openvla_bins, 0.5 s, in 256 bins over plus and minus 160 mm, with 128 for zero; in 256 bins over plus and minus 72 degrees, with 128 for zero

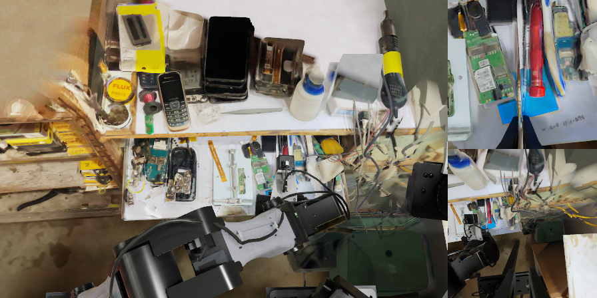R 278 45 554, 4 -11 99, 99 11 -3, 16. L 117 111 870, 4 -17 98, 100 6 -3, 6. Camera 877, 0 -31 -95

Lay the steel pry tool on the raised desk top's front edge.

128 128 128 128 128 128 44 112 133 87 129 134 147 2
